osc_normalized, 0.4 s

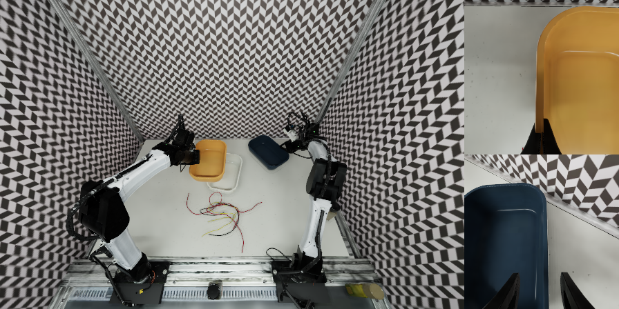R 597 -355 102, 59 46 -66, 57 -82 -6, 41. L 448 140 170, 55 -7 -83, -5 -100 6, 2. Camera -41 -55 796, 63 1 -77, 0 -100 -1

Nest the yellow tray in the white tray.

[0.000, 0.000, 0.000, 0.000, 0.000, 0.000, 0.16, 0.028, -0.213, -0.047, -0.011, 0.004, -0.138, 1.00]
